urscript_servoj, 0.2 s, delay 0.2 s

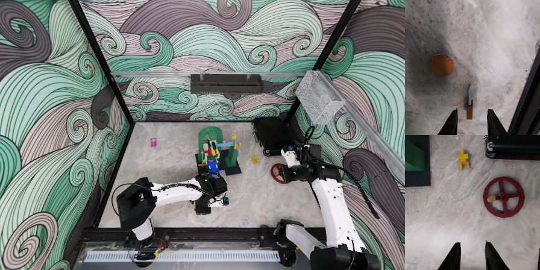R joints -10 60 60 -64 -8 -16, 235 -321 190, 46 6 -89, 14 -99 0, 29. L joints -64 95 61 -56 0 23, 121 53 50, 0 0 -100, -100 -4 0, 34. Camera -126 57 887, 64 0 -76, 0 -100 0
servoj([-0.1736, 1.0391, 1.0391, -1.1228, -0.1446, -0.2791]) # right
rq_move(175) # right
servoj([-1.1246, 1.6657, 1.0613, -0.9749, 0.0069, 0.4089]) # left
rq_move(163) # left

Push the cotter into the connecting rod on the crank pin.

rq_move(172) # right
servoj([-1.1378, 1.7673, 1.0822, -0.9688, -0.0279, 0.4133]) # left
rq_move(160) # left
